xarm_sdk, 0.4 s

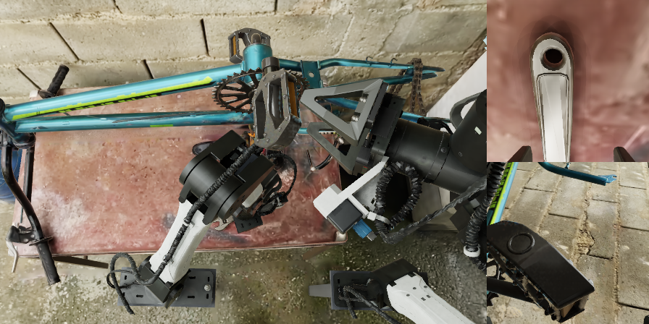R 192 -24 671, 42 89 -17, -5 21 98, 93. L 188 67 33, -3 1 -100, -94 -34 2, 49. Camera -4 51 1090, 31 2 -95, 2 -100 -1
right.set_servo_cartesian([192.1, -23.7, 671.1, 99.7, 7.4, 156.1])
right.set_gripper_position(838)
left.set_servo_cartesian([188.3, 66.5, 32.9, 178.7, 0.8, -69.9])
left.set_gripper_position(447)

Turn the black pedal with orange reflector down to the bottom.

right.set_servo_cartesian([213.8, 7.7, 656.7, 107.1, 10.7, 155.8])
right.set_gripper_position(850)
left.set_servo_cartesian([192.6, 164.4, 109.4, 180.1, 0.6, -57.5])
left.set_gripper_position(453)
